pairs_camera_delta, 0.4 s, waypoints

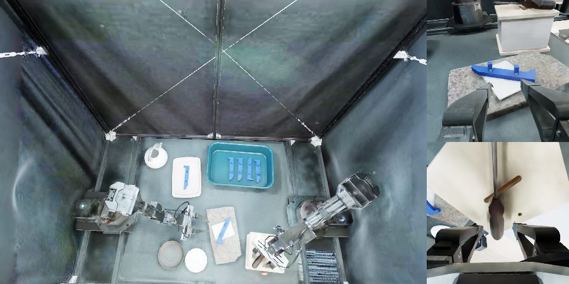R 190 497 1017, -27 66 70, 73 62 -29, 46. L -31 389 1127, 97 23 10, -16 88 -44, 34. Camera 1258, 2 -45 -89

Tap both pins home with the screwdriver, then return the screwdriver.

R: position x=+2 y=+1 z=+4 rotation rx=+0.7 ry=+0.1 rz=-0.9 grip=+1 | L: position x=-3 y=-2 z=+5 rotation rx=-0.4 ry=-0.6 rz=-0.2 grip=+1
